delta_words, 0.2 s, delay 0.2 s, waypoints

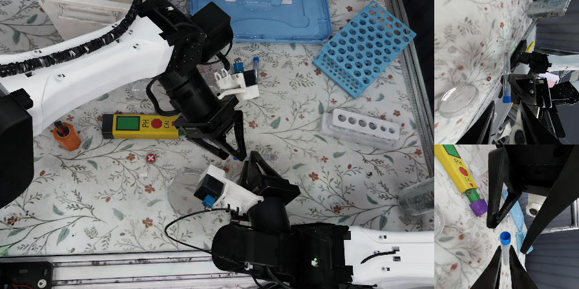R 126 576 187, -12 32 94, 40 -85 34, 12. L 86 552 192, 59 58 -56, 51 -81 -30, 39. Camera 694, 11 93 35, 99 -11 0

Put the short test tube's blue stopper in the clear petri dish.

R right 0 tipaway 0 close 12 L right 1 down 3 near 3 tipaway 0 close 1
